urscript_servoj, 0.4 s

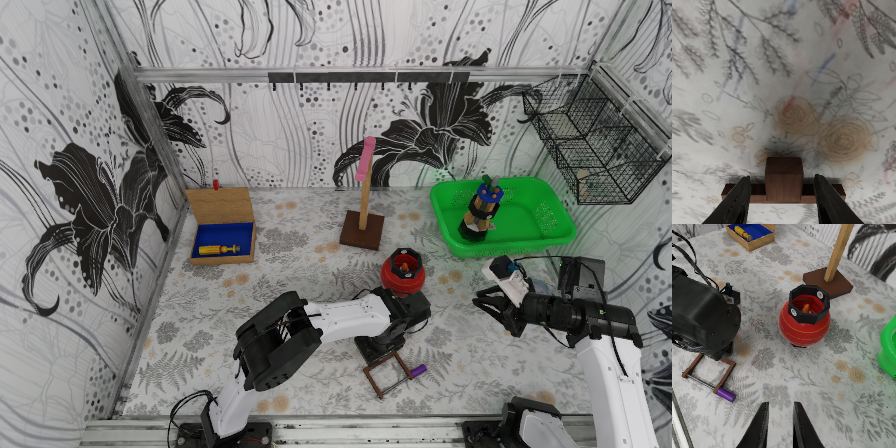R joints -13 51 53 -61 -46 -50, 213 -231 232, 51 62 -59, 77 -64 -1, 19. L joints -63 118 83 -55 0 -92, 180 -28 26, 3 1 -100, 48 -88 1, 44. Camera -143 68 919, 63 0 -78, -1 -100 0
servoj([-0.2339, 0.8838, 0.9187, -1.0710, -0.8109, -0.8655]) # right
rq_move(201) # right
servoj([-1.0964, 2.0516, 1.4543, -0.9680, 0.0041, -1.6001]) # left
rq_move(131) # left

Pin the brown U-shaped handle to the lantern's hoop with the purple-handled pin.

rq_move(202) # right
servoj([-1.0978, 2.0737, 1.4412, -0.9351, 0.0000, -1.6017]) # left
